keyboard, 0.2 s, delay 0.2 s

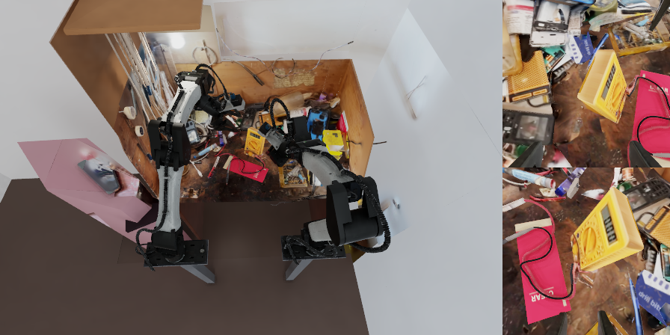R 54 771 516, -49 73 47, 63 -8 77, 24. L -73 752 635, 73 68 -8, -14 4 -99, 69. Camera 889, -2 87 50, 100 2 0

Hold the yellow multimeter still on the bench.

R> a1 r1 x1 L> x1
